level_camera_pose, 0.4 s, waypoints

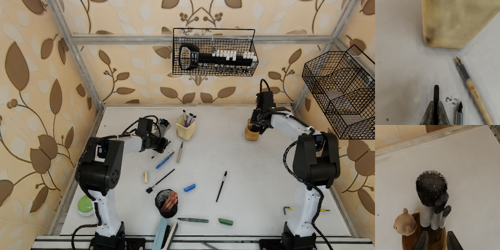R 349 730 662, 23 77 60, 94 -1 -35, 22. L -112 808 585, 48 73 48, 80 -15 -58, 6. Camera 857, -1 75 66, 100 1 0
R587683415523577560594499465022 L472702396548573548580485442006

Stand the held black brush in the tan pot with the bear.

R577663407518568571598490484040 L488695389559577526581443485000
